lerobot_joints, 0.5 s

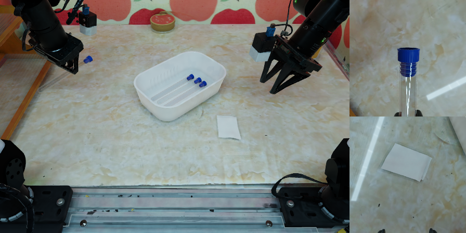R joints 3 91 66 -74 -27 -107, 236 -214 125, -14 44 -88, 95 30 0, 38. L joints -10 84 61 -52 -1 23, 296 255 121, 26 -2 -97, -53 -84 -12, 13. Camera -198 2 483, 68 0 -74, 0 -100 0
{"right_j1.pos": 3.2, "right_j2.pos": 91.3, "right_j3.pos": 66.3, "right_j4.pos": -73.5, "right_j5.pos": -27.0, "right_j6.pos": -106.9, "right_grip.pos": 40, "left_j1.pos": -10.5, "left_j2.pos": 84.4, "left_j3.pos": 61.0, "left_j4.pos": -52.4, "left_j5.pos": -1.3, "left_j6.pos": 23.4, "left_grip.pos": 13}

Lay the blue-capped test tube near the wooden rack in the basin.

{"right_j1.pos": 3.2, "right_j2.pos": 91.3, "right_j3.pos": 66.3, "right_j4.pos": -73.5, "right_j5.pos": -27.0, "right_j6.pos": -106.9, "right_grip.pos": 40, "left_j1.pos": -23.1, "left_j2.pos": 92.4, "left_j3.pos": 70.9, "left_j4.pos": -53.7, "left_j5.pos": -4.1, "left_j6.pos": 15.0, "left_grip.pos": 0}
